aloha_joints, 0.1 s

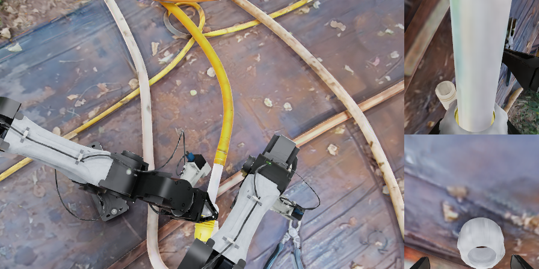R joints 30 114 82 -59 1 85, 316 -15 48, 0 -2 -100, -82 -58 2, 72. L joints -45 55 23 -12 1 -94, 196 -6 93, 49 -52 -70, 55 -44 71, 47. Camera 150 -75 1003, 13 25 -96, 89 -45 0
[-0.790, 0.968, 0.394, -0.208, 0.017, -1.648, 0.51, 0.526, 1.992, 1.429, -1.023, 0.018, 1.484, 0.78]

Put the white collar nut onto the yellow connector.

[-0.787, 0.968, 0.394, -0.212, 0.003, -1.650, 0.00, 0.531, 2.006, 1.369, -0.984, 0.016, 1.455, 0.78]
